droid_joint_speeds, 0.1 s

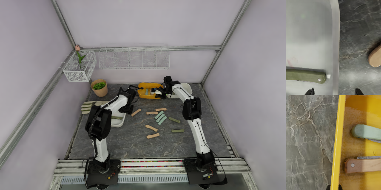R joints 15 150 137 -56 -32 -73, 536 -65 54, 16 60 -79, 98 0 20, 6. L joints -23 108 81 -55 -14 -12, 362 195 80, 20 18 -96, -15 -97 -21, 45. Camera -124 70 875, 64 -1 -77, -2 -100 1

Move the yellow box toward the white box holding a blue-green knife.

[0.01, 0.00, -0.01, 0.01, 0.00, 0.01, 1.00, 0.01, 0.01, -0.03, 0.05, 0.00, 0.02, 0.51]
